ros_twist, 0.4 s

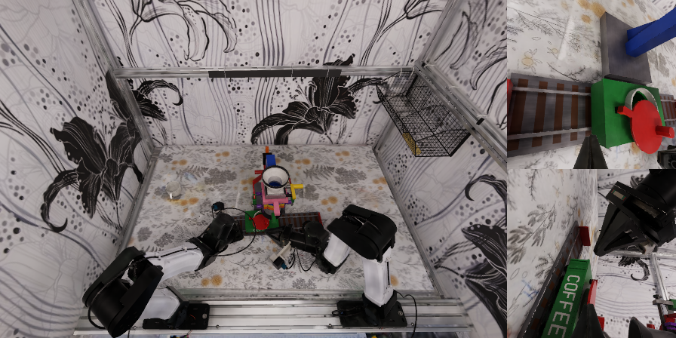R 255 7 69, 39 90 -20, 9 18 98, 0. L 282 120 68, 66 -37 -66, 3 -86 51, 0. Camera -129 58 897, 64 0 -77, -1 -100 -1

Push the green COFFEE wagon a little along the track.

right_twist: {linear: {x: 0.000, y: -0.001, z: 0.000}, angular: {x: 0.00, y: 0.00, z: 0.00}}
right_gripper: {position: 0.000}
left_twist: {linear: {x: 0.002, y: 0.000, z: 0.001}, angular: {x: 0.00, y: 0.00, z: 0.00}}
left_gripper: {position: 0.000}
